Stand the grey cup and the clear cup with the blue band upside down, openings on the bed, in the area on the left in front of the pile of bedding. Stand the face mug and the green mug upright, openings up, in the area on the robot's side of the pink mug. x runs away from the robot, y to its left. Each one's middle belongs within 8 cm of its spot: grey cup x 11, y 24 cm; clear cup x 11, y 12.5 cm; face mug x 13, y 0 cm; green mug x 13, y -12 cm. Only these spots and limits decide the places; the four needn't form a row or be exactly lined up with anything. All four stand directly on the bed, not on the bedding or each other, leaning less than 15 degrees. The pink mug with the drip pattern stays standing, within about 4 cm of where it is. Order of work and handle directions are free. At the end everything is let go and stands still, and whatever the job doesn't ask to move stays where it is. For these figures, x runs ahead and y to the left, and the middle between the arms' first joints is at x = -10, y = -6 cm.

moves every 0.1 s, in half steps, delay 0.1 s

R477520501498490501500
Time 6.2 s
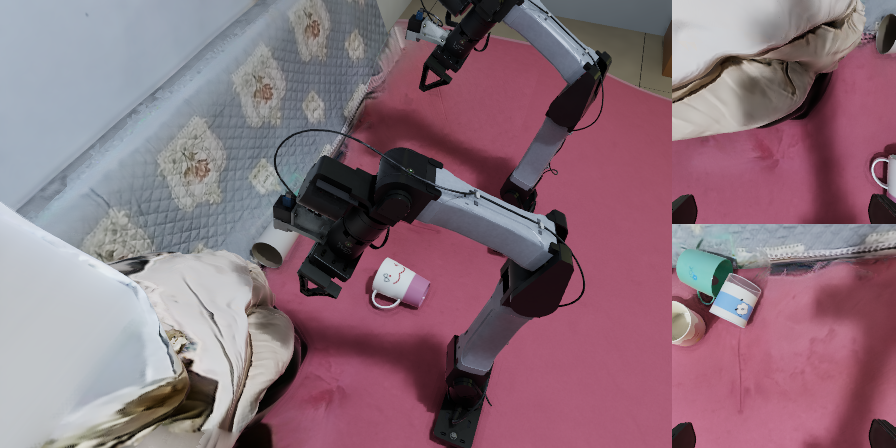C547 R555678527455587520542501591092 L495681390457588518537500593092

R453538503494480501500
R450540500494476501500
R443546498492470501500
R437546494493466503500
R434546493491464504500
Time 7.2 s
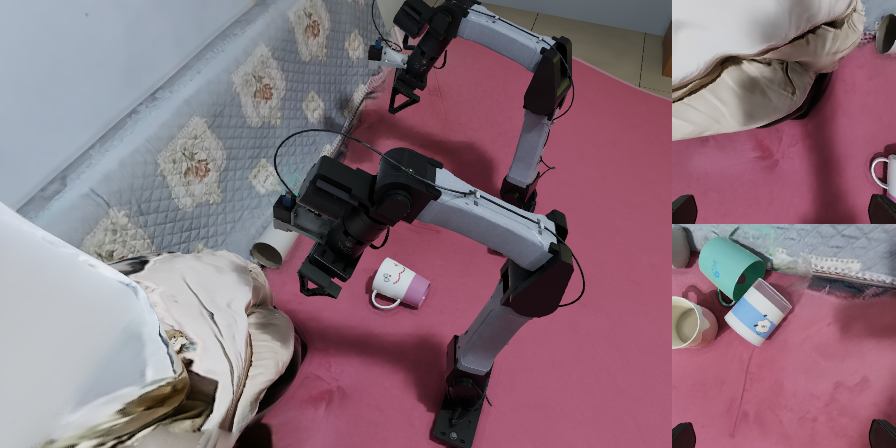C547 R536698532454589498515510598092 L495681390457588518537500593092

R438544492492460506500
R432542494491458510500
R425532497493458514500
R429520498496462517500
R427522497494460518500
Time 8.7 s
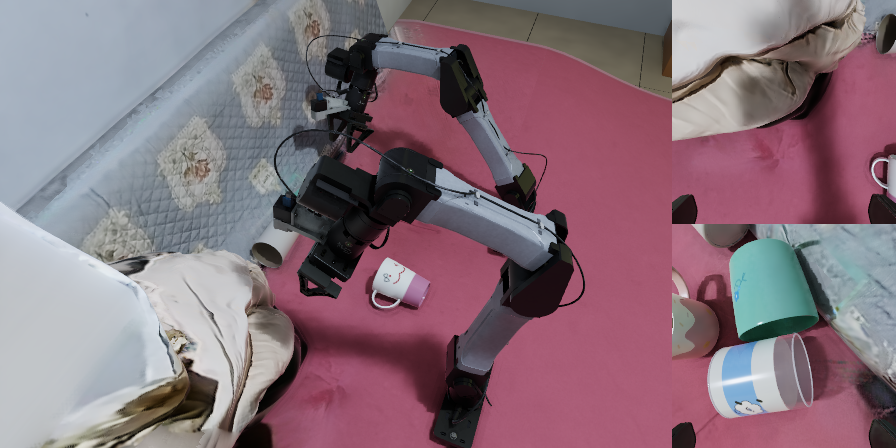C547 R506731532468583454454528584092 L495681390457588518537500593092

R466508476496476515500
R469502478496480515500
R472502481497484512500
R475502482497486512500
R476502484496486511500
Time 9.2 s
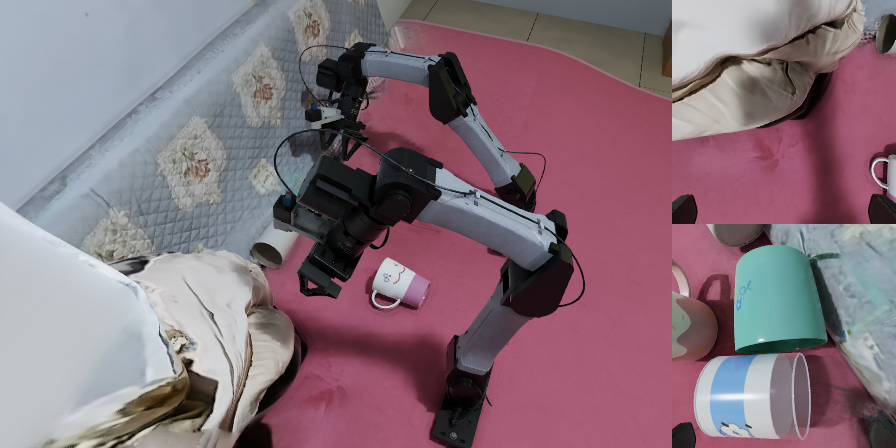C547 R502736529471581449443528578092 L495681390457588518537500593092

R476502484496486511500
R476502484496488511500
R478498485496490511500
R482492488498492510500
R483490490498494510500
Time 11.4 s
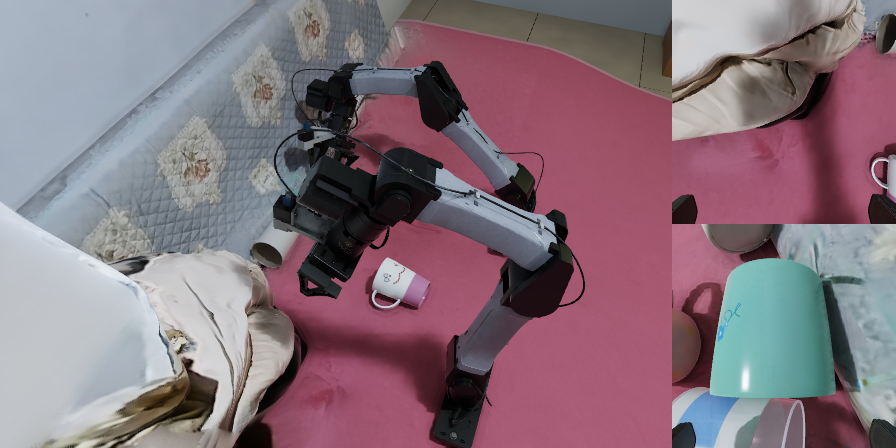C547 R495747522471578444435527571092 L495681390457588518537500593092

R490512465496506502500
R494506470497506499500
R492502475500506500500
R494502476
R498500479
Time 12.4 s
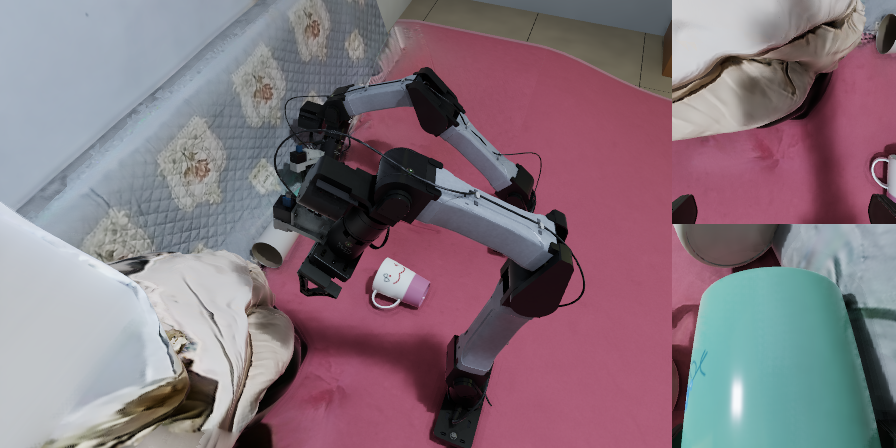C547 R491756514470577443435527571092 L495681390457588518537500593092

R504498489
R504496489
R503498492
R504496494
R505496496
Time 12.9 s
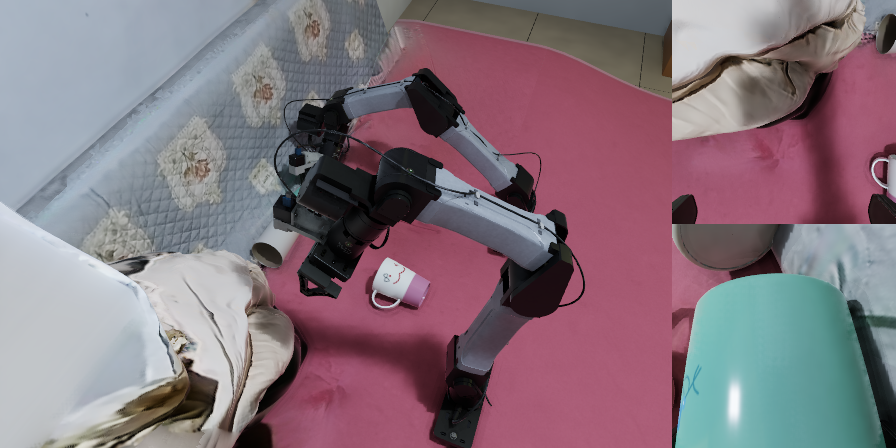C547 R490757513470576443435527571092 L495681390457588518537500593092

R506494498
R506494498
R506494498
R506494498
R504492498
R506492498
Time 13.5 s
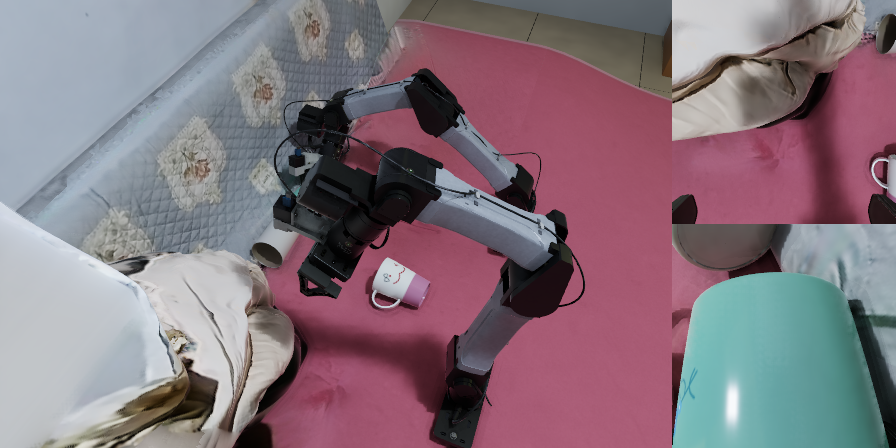C547 R490758512470576443436528572092 L495681390457588518537500593092

R504492498
R500492500
R498492501
R498492501
R498492501
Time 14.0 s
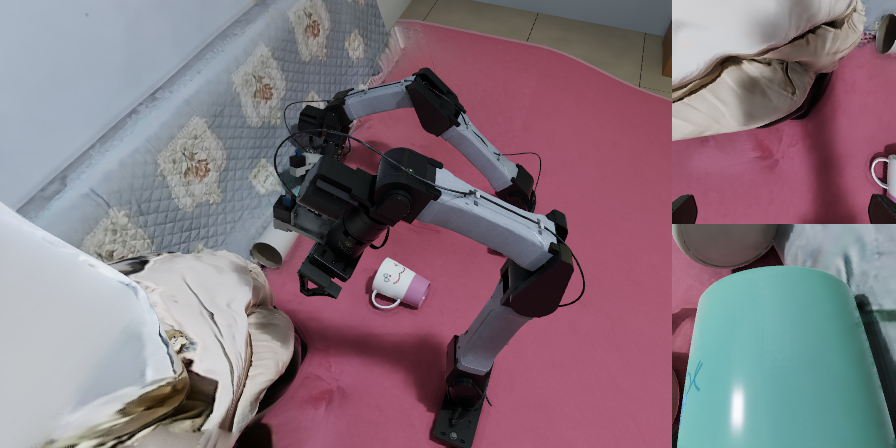C547 R491758512470577443437529572092 L495681390457588518537500593092

R496492502
R496496502
R498498501
hold
R498498501501500502460
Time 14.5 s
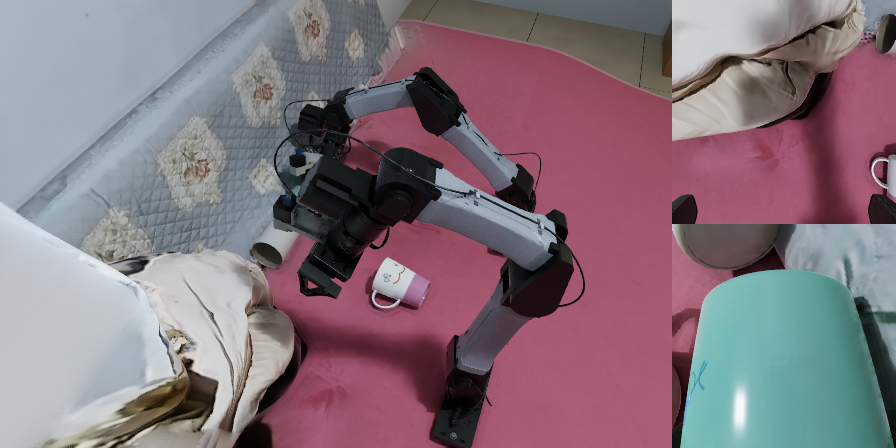C547 R491757512470577444437528572092 L495681390457588518537500593092

R498498501500500500460
R500498500500500500460
R500498500500500500460
R500498500500500500460
R493490499
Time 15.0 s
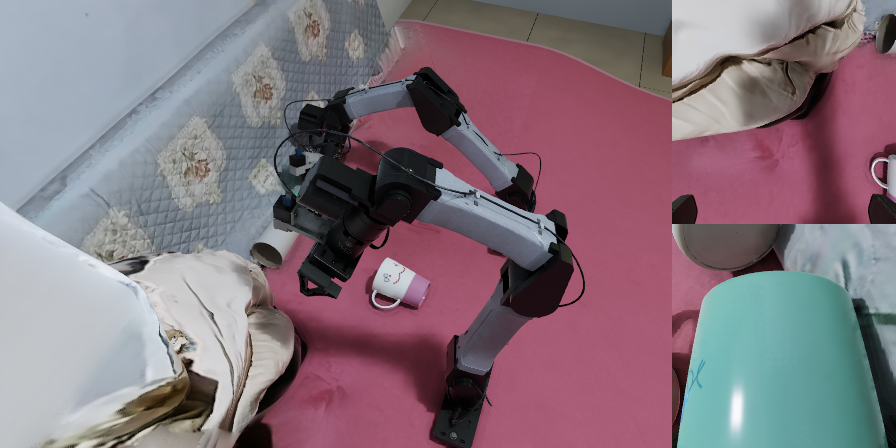C547 R491757512470577444437528572087 L495681390457588518537500593092

R487480495
R470456491
R453438487
R460458493
R477500497
R498536501494502492490
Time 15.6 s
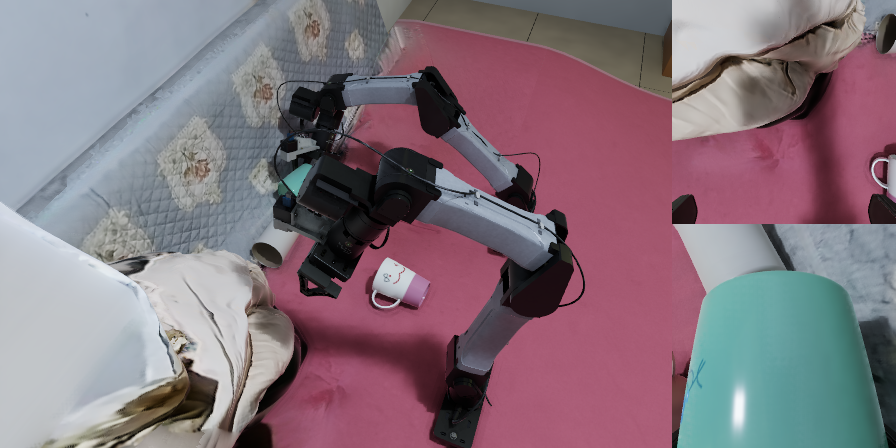C547 R485744510467577446435523572087 L495681390457588518537500593092

R501540502494502492490
R499536503495502493490
R499536503494502492490
R499532503495502493490
R501518502
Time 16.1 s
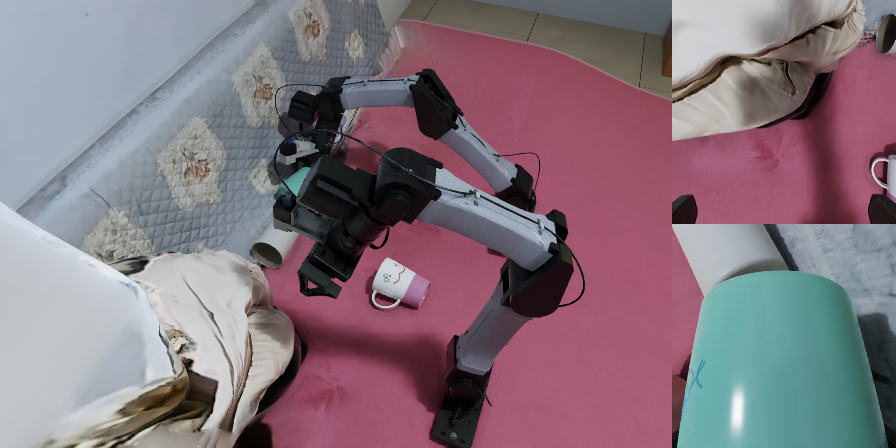C547 R485747510469577445436526572087 L495681390457588518537500593092

hold
R498494501
R497496499
R497496499
R498496501
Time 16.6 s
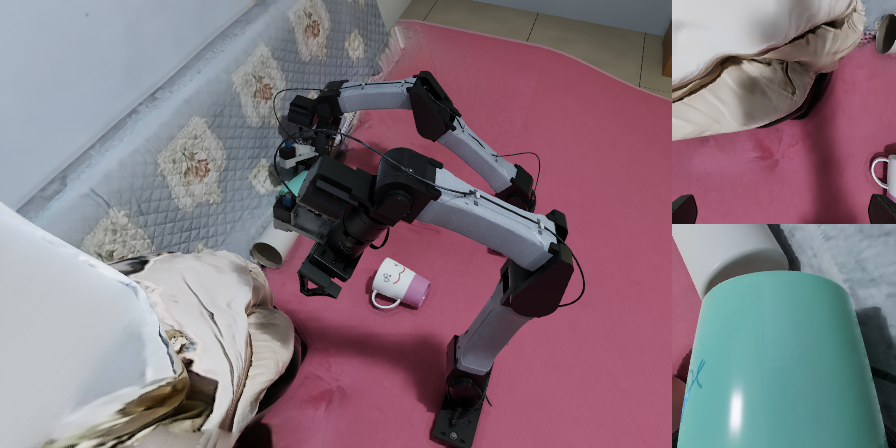C547 R485749509470577444436528572087 L495681390457588518537500593092

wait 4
R497492499515492504490
R496484500527484508490
R497474503540476511490
R498462501548470514490
R505452502551466517490
R512434508552464519490
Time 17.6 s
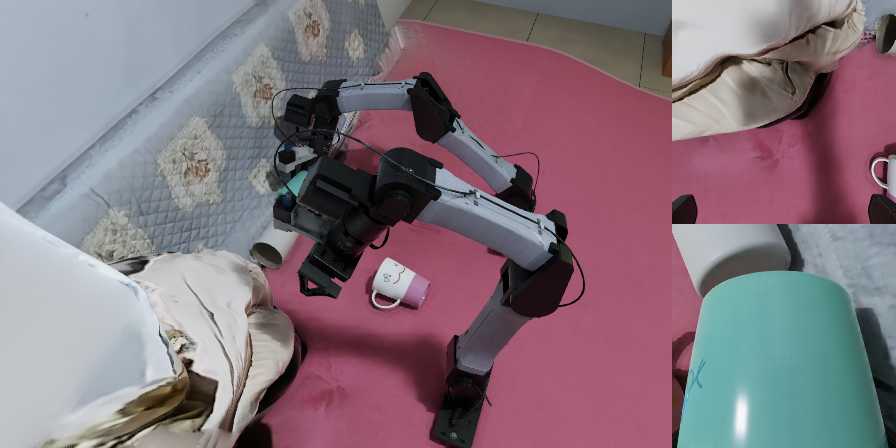C547 R484749509473583452429516569087 L495681390457588518537500593092

R520418511551464522490
R529416512551462522490
R543426508549460518490
R546434506549460514490
R554436505549460514490
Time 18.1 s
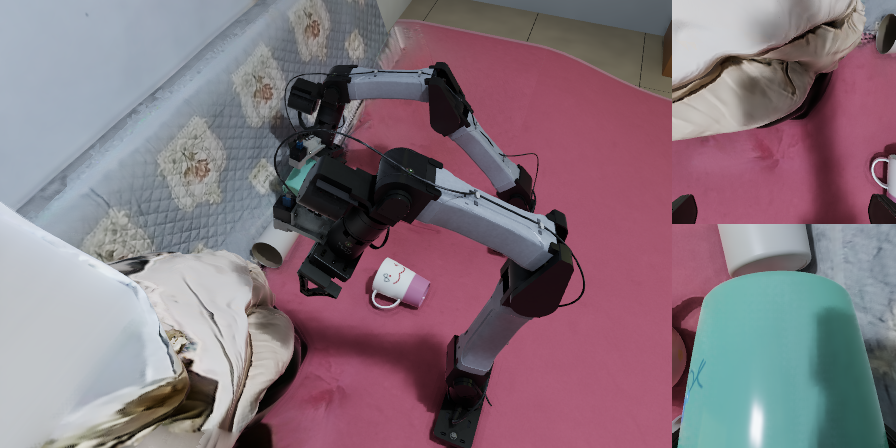C547 R488736510470590469416490553087 L495681390457588518537500593092

R560436503549458514490
R569434499549458512490
R575434496549458512490
R579440490548458510490
R583448486547458508490
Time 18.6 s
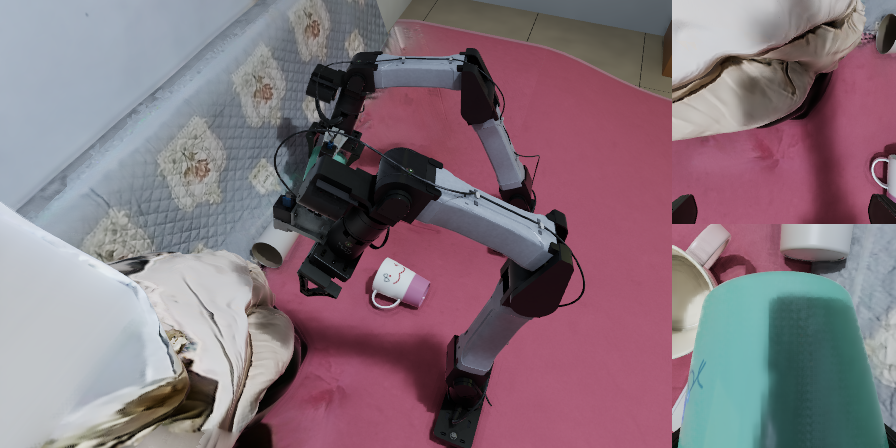C547 R499724508469594485407473526087 L495681390457588518537500593092

R562466493537470506490
R564476488537470504490
R573484482538470503490
R566488482533474501490
R565486479537474504490
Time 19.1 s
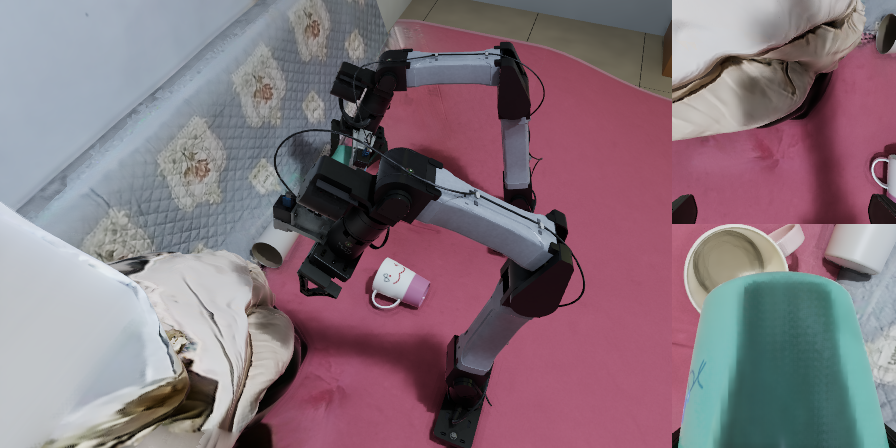C547 R511718503467594496406467501087 L495681390457588518537500593092

R570496475539474505490
R568504475535476500490
R567508474536476502490
R564518472540478502490
R563522473537480499490
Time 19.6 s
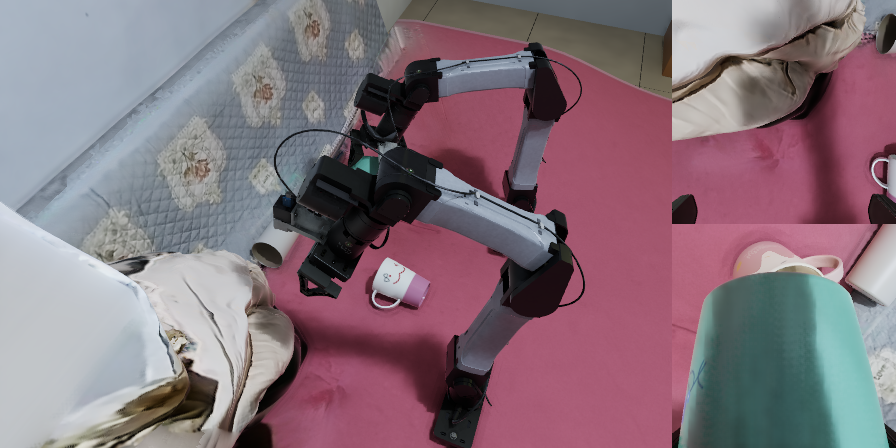C547 R522717494463593505409464479087 L495681390457588518537500593092

R559528475539480501490
R555536476543480503490
R554536479539484501490
R549542481542484502490
R542548482544484505490
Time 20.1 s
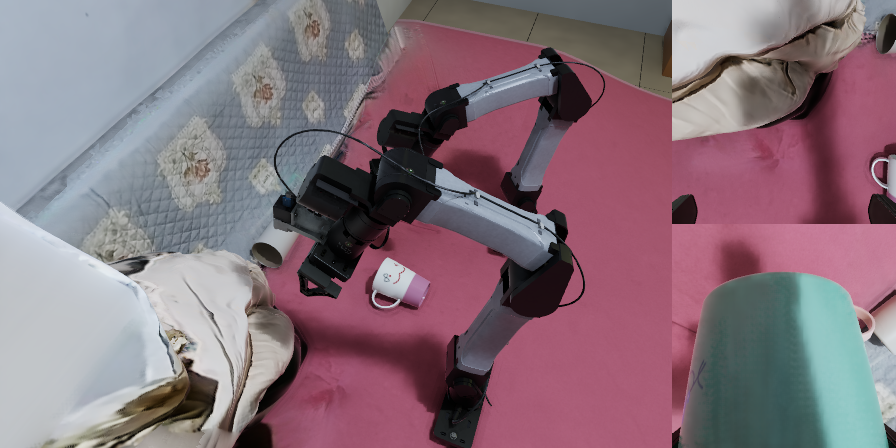C547 R532724482461591515414470458087 L495681390457588518537500593092

R539544490541488504490
R536550498544490505490
R527550502547490508490
R525544507542494506490
R520544517544496505490
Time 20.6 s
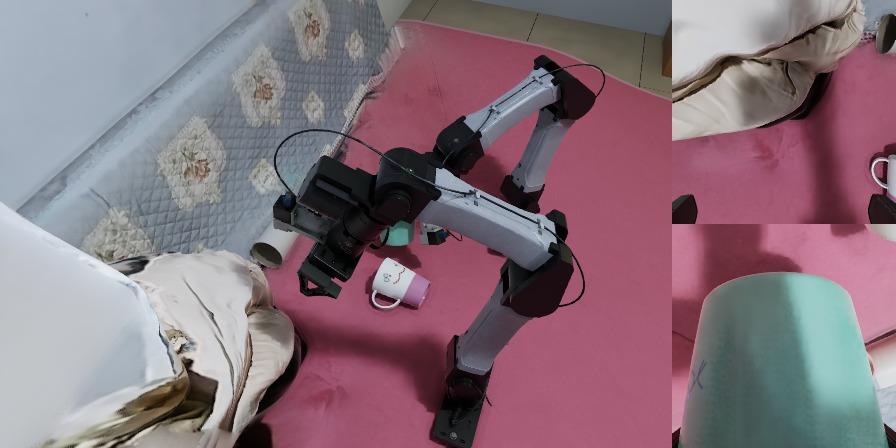C547 R537734474455586526423478441087 L495681390457588518537500593092

R514544522542496506490
R517546523541496504490
R515532526536498502490
R514526527528500503490
R509522527519502505490
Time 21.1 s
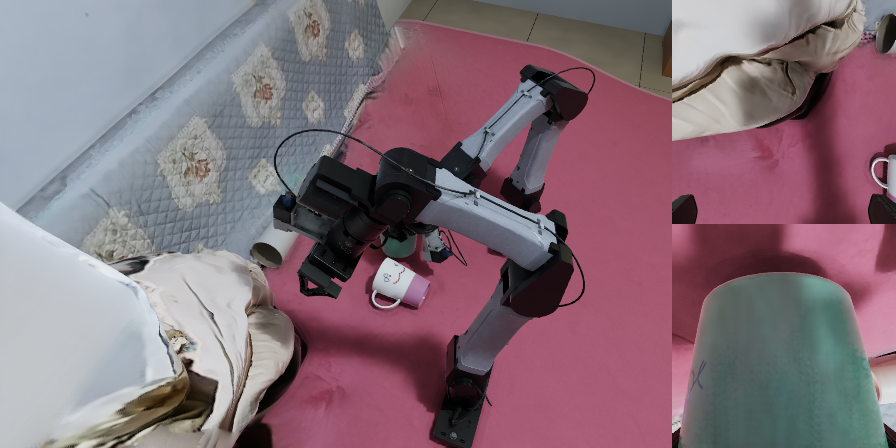C547 R538741473452580537426487434087 L495681390457588518537500593092

R513526525518502501490
R515526524517502499490
R514520522515502500490
R514518522514500503490
R514520522514500503490
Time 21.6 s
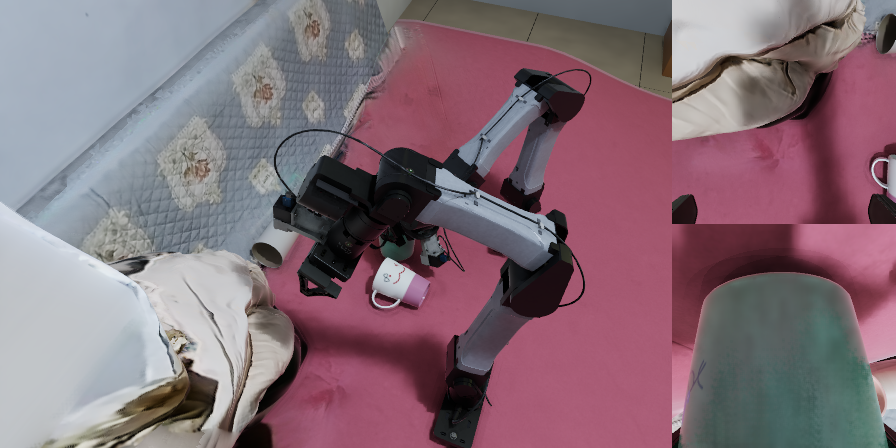C547 R537745473452578539426487434087 L495681390457588518537500593092

R517522523515500500490
R517518523515502500490
R518516523514500498490
R518516523514500496490
R520516522514500496490
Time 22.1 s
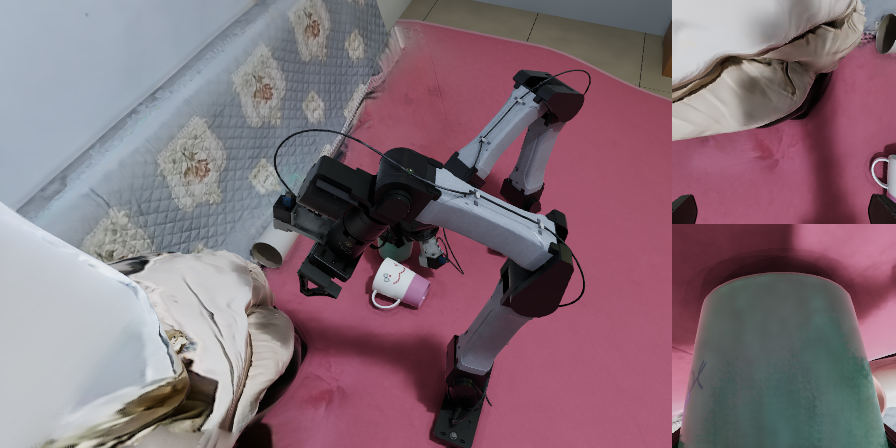C547 R537746473450577539426486434087 L495681390457588518537500593092

R519516520514500496490
R520516522514500496490
R517514519511500495490
R515512515508500494490
R513512510505500496490
R509510507
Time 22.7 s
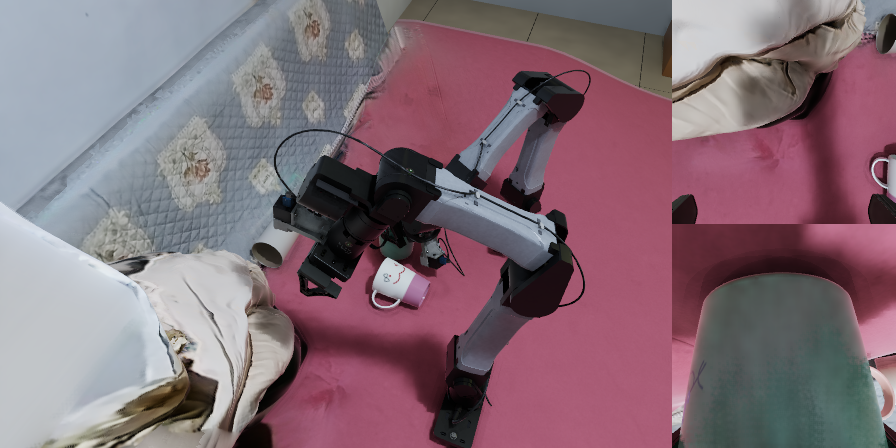C547 R538746475449574544426488434087 L495681390457588518537500593092

R508510503
R504506498
R504506498
R504506498
R503506497
R503506497
R504506498
R504506498
R504506498
R504506498
R504506498
R502502499
R500500500500500500490
R499500498500500500514
R499500498500500500505
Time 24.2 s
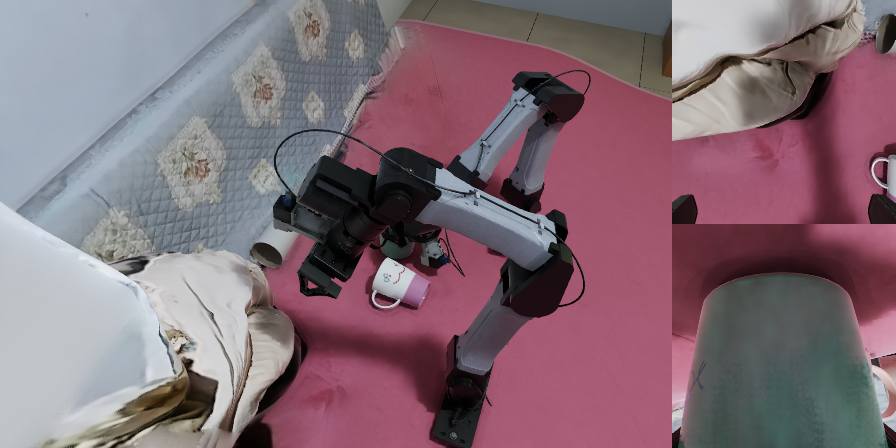C547 R539746476449574545426489434087 L495681390457588518537500593092

R499500498500500500505
R487482499499502509500
R479470496499502513500
R479470496499502513500
R490466487499502513500
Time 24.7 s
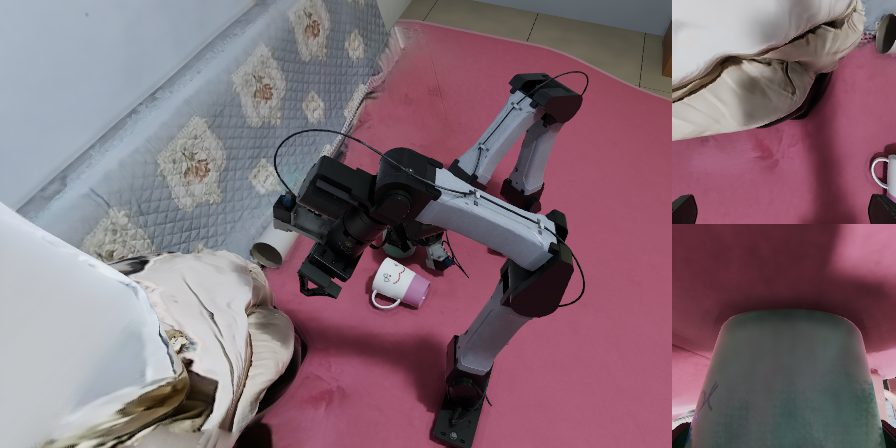C547 R542750476454577544426494433091 L495681390457588518537500593092

R501462476499502513500
R518458455498502512500
R529456442495504513500
R528430429481498512500
R525408426468492512500
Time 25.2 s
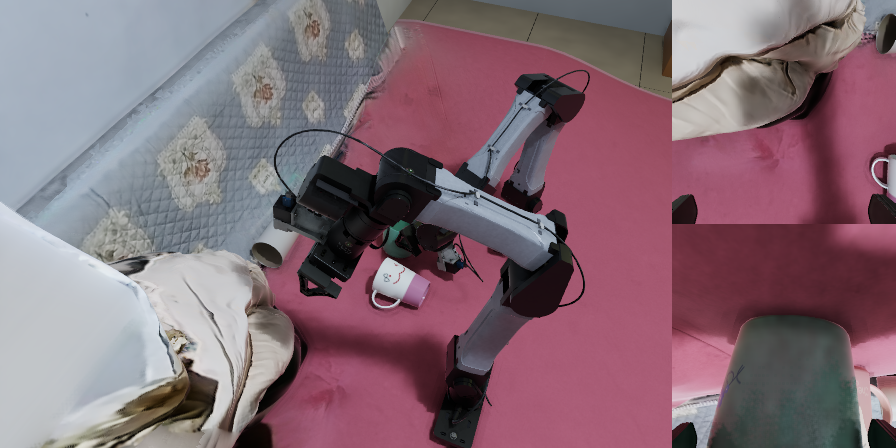C547 R547746471454576546428498430091 L495681390457588518537500593092

R482384449459492515500
R447380473458494514500
R431404501467494510500
R429432517476492506500
R434450518480490504500
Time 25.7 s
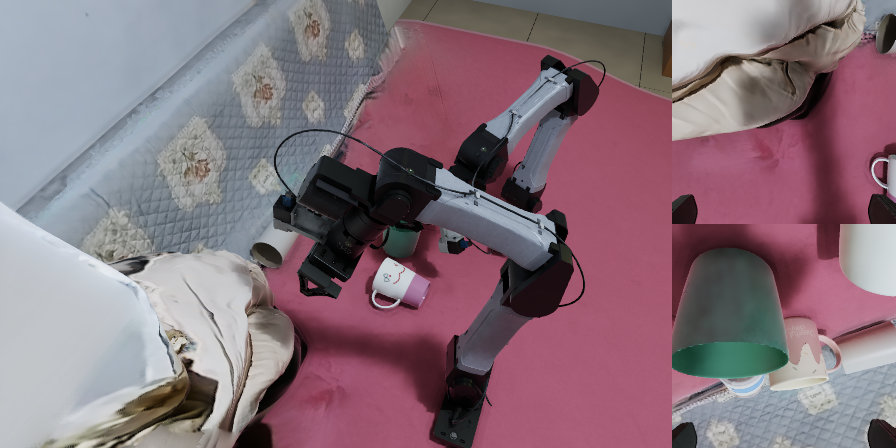C547 R542726467446579529430477432091 L495681390457588518537500593092

R456464504493476503500
R475474491505460502500
R493482483515458500500
R500490489513470499500
R502498495508482499500
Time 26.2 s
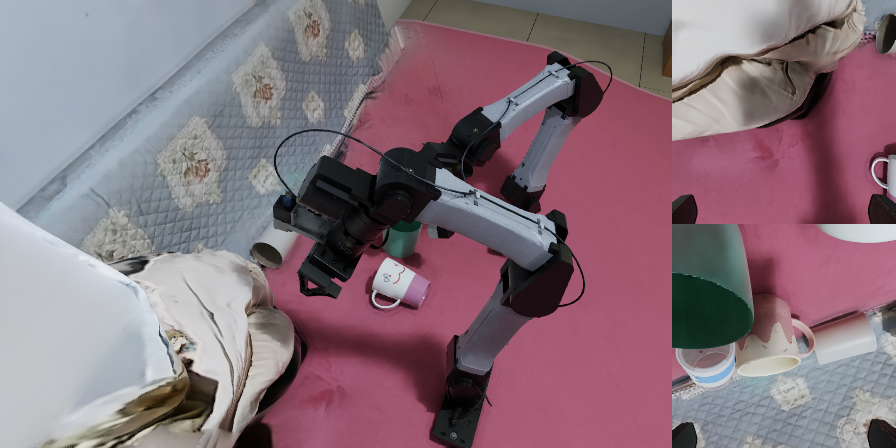C547 R535721468442579520441476423091 L495681390457588518537500593092

R501500497502490499500
hold
R503500497
R503500497
hold
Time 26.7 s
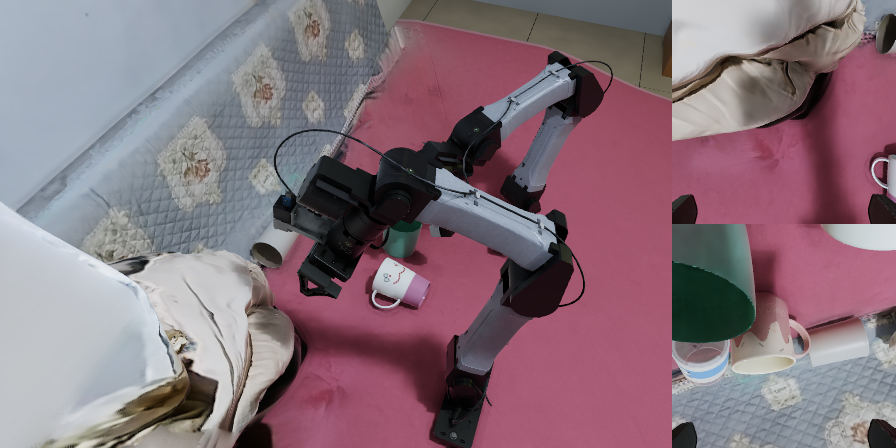C547 R535721468441579519445478420091 L495681390457588518537500593092

hold
hold
hold
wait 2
R498500501481526506500
R498500501460552513500
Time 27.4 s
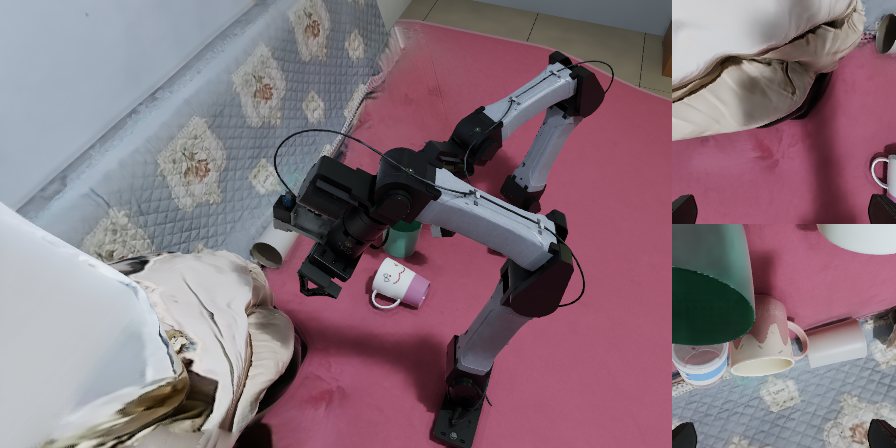C547 R535721468441579518445477420091 L495681390457588518537500593092

R500500500432586520500
R500500500415608525500
R500500500403624528500
R500500500398630531500
R500500500396634531500
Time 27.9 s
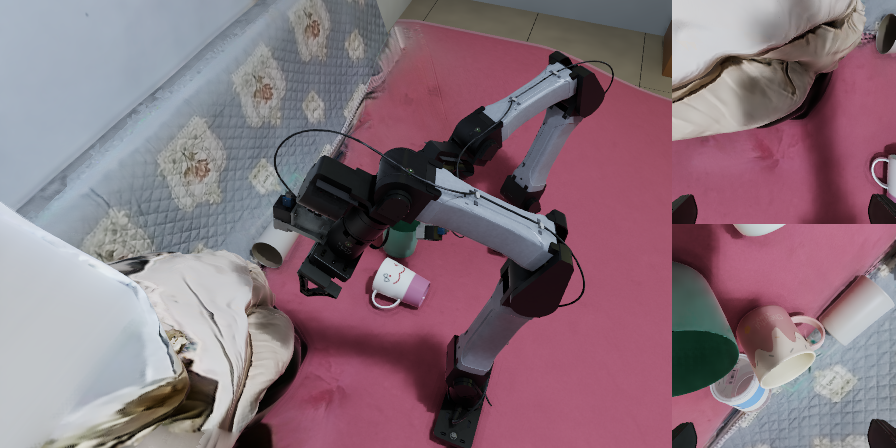C547 R535721468441578518421446471091 L495681390457588518537500593092

R501500502394636532500
R499500503394636532500
R499500503394636532500
R498500501394636532500
R498500501392638533500
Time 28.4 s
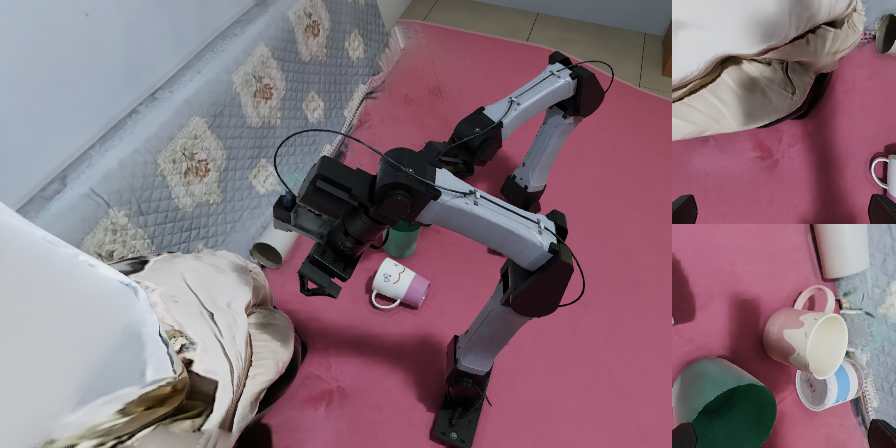C547 R535721468440578518447445564091 L495681390457588518537500593092

R498500501400628530500
R498500501408618529500
R480500509424594515500
R461502517436572503500
R442500523444556496500
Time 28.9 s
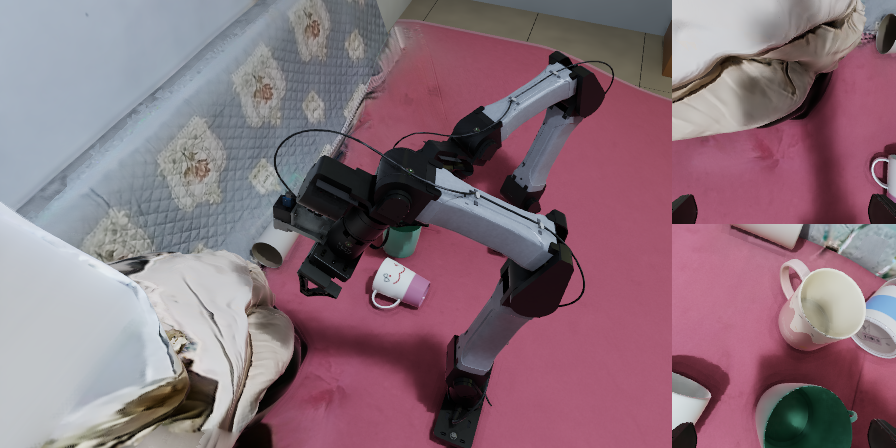C547 R535722469442579518512487598091 L495681390457588518537500593092

R431494517447544492500
R428490514449538492500
R428492514452536490500
R426496516452536490500
R423498518454536489500
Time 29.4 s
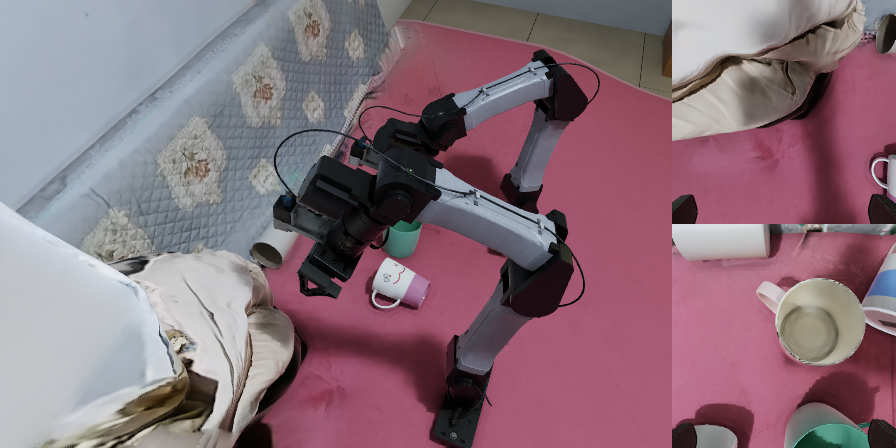C547 R523723476451587509540513591091 L495681390457588518537500593092

R424498520454536489500
R422498520454538489500
R424500520454538489500
R423502522456540488500
R426504521458540488500
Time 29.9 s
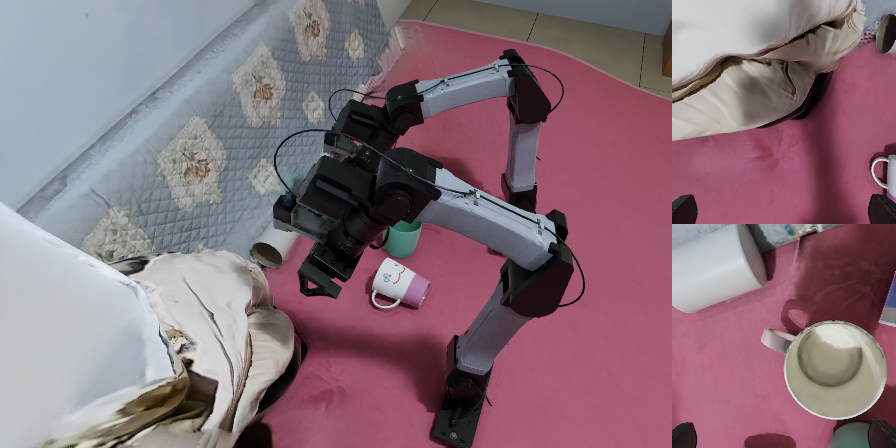C547 R509724482460591496560530574091 L495681390457588518537500593092

R426506521458540488500
R430508519458542488500
R432510518458542488500
R437514516459542485500
R439514515459544485500
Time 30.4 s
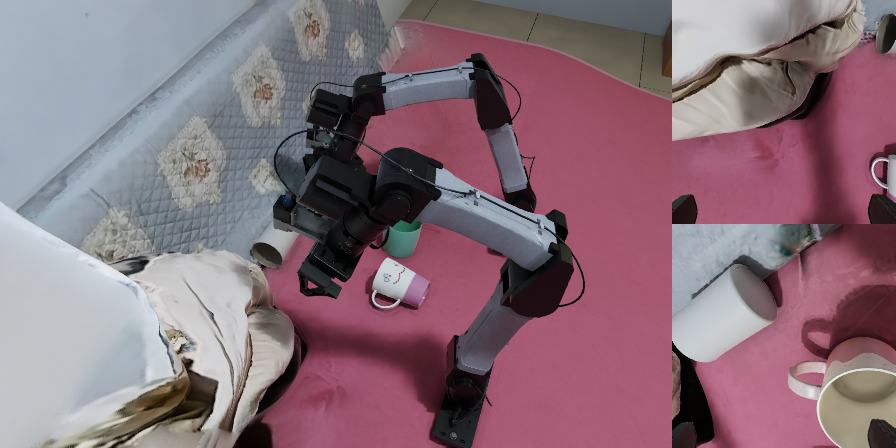C547 R496726488466592484578538550091 L495681390457588518537500593092

R443516514461544484500
R446518512460544482500
R452520510460544482500
R453522507459544481500
R460522504458544479500
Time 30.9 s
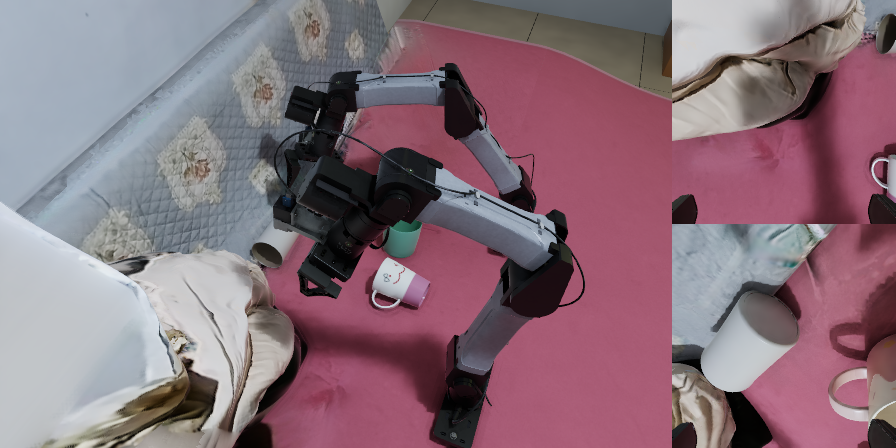C547 R486729491470591471590537521091 L495681390457588518537500593092

R462522503458544479500
R468522501460544478500
R471520499463540479500
R480516498471532482500
R483516496471530482500
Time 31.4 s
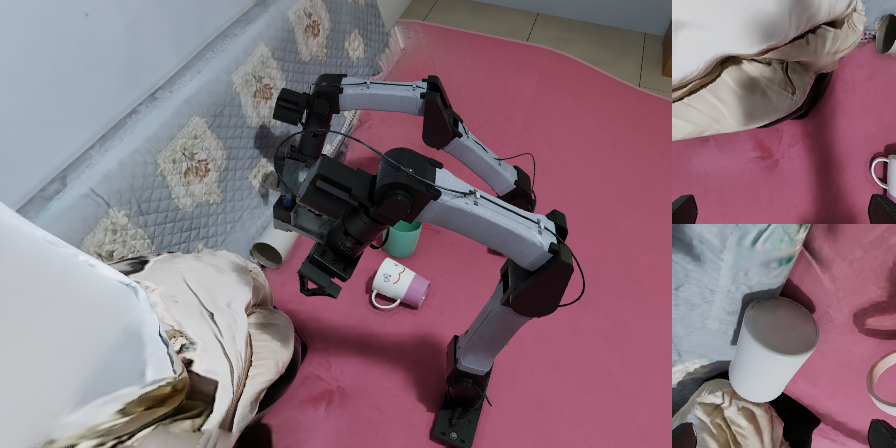C547 R480733491472586458596528492091 L495681390457588518537500593092

R485518496470532480500
R486520497471530482500
R488524497467532479500
R489522494464534476500
R488520497472528481500
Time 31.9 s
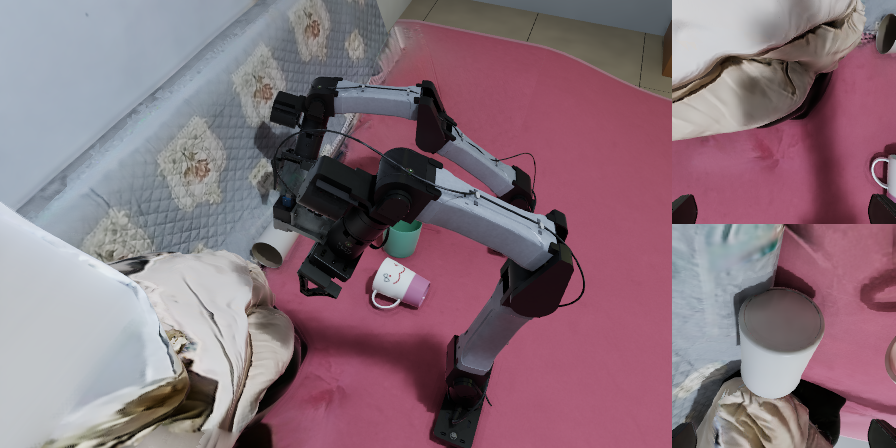C547 R479734490472582449595516474091 L495681390457588518537500593092

R488516498481520486500
R490510502488512492500
R491508504491508495500
R493512505493508494500
R495514504495508493500
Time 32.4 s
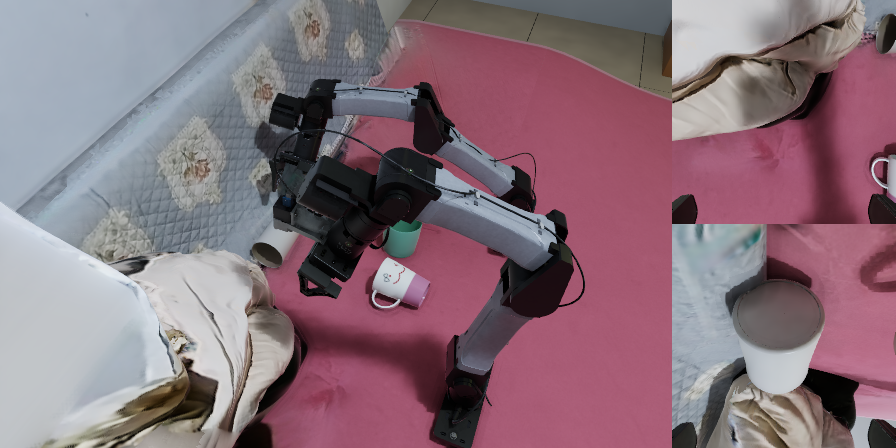C547 R478735489472579445594510466091 L495681390457588518537500593092

R497514503496506495500
R497508503
hold
hold
hold
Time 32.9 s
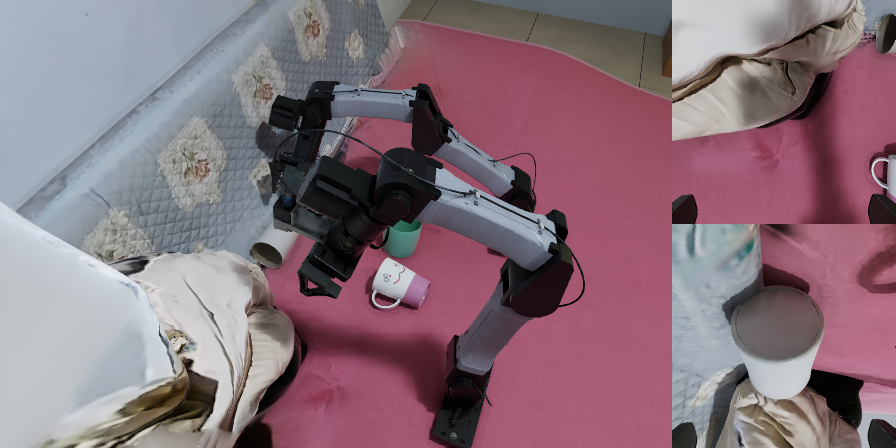C547 R477736490472578444593506463091 L495681390457588518537500593092

hold
hold
hold
hold
R490520481
R479540461498500501500
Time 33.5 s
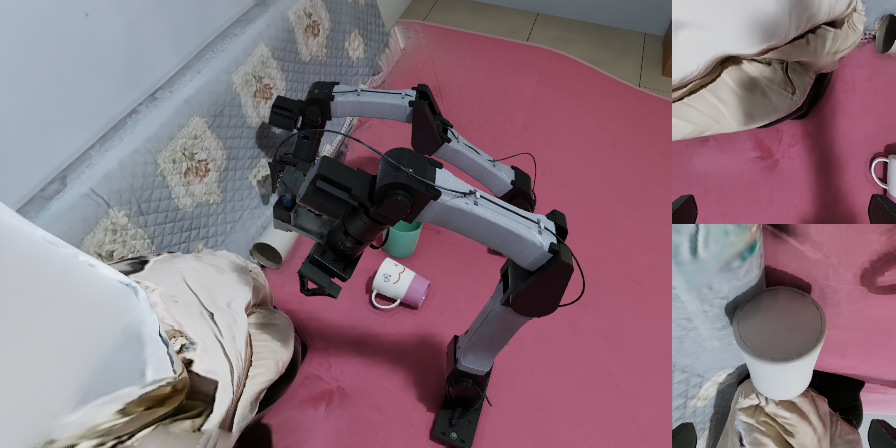C547 R476736490471578444593508463091 L495681390457588518537500593092

R483554455496500495500
R494568440494498487500
R493570438495498489500
R498562449497500488500
R503556457497500488500
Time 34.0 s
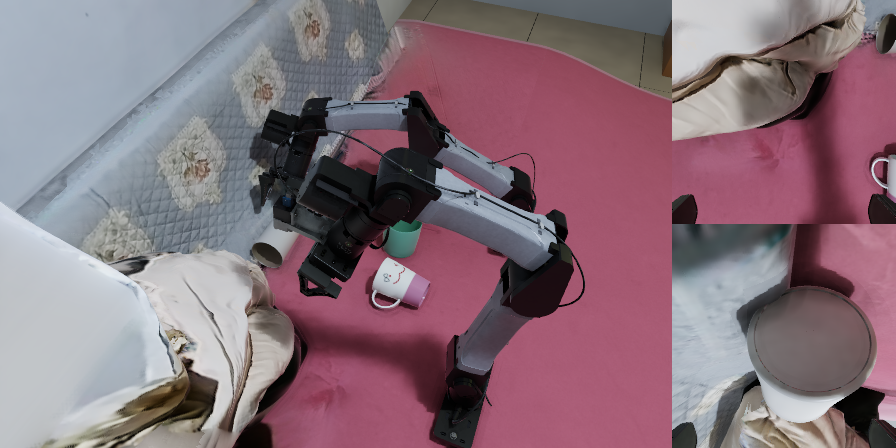C547 R470744484467576444592512463091 L495681390457588518537500593092

R505550465498500490500
R504546470500500489500
R507544471500500489500
R505540472501500491500
R504532474501500493500
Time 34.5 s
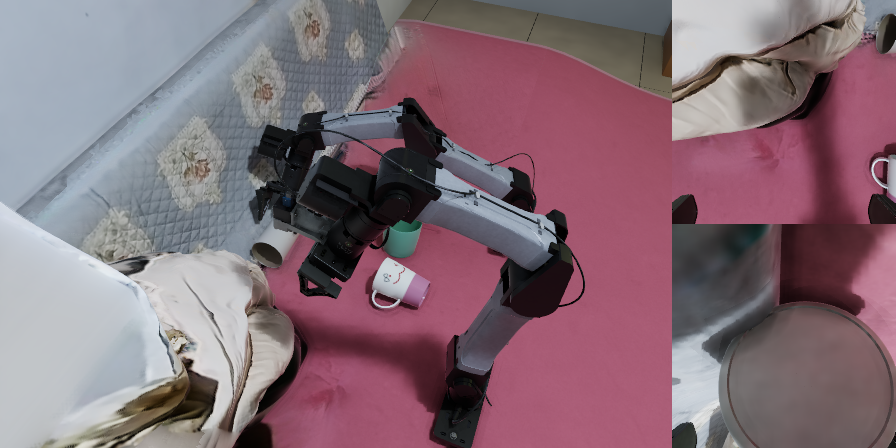C547 R468750479468576443592510462091 L495681390457588518537500593092

R510530478501500491500
R511534480502498490500
R510538478502498490500
R508536479503498492500
R506528478502498495500
